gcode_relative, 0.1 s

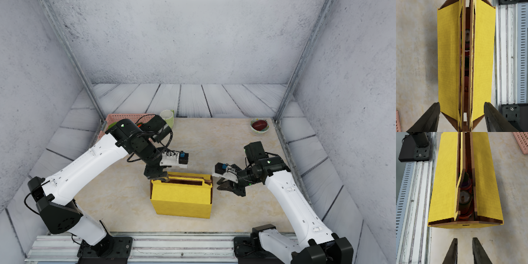R 170 -143 210, 5 74 -68, 100 -8 -1, 18. L 193 52 271, 1 -35 -94, -100 5 -3, 55. Camera -145 -56 875, 66 0 -75, 0 -100 1

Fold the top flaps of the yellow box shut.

T1 G91 G1 X0.0 Y0.0 Z0.0 A0.0 B0.0 C0.0 S18.2
T2 G91 G1 X-0.2 Y-2.0 Z-2.7 A0.0 B0.0 C0.0 S56.0
